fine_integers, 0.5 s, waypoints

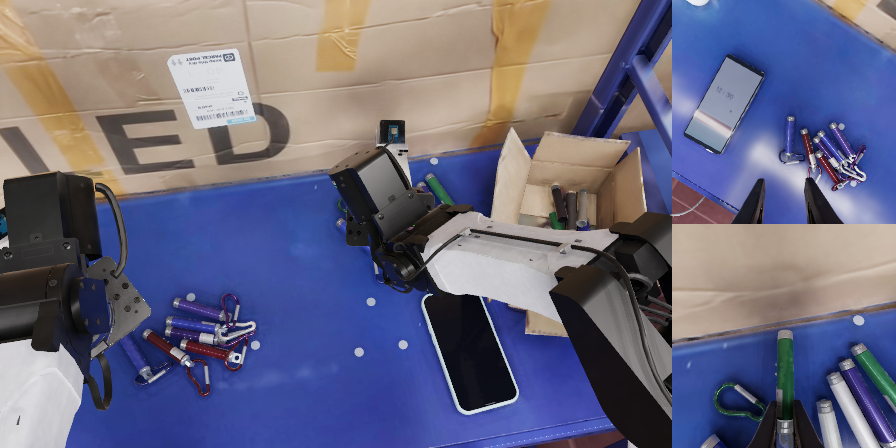R 459 -80 30, 69 -13 -71, -21 -98 -2, 13. L 312 259 156, 35 21 -91, 50 -87 -1, 31. Camera 56 65 748, 47 -9 -88, -20 -98 0
45876,-7969,3041,28358,-3060,11634,1292,31177,25926,15589,-28653,-7678,-6040,3071

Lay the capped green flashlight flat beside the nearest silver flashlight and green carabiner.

45492,-8107,1639,28413,-2947,11533,0,31137,25884,15553,-28643,-7584,-6093,3150
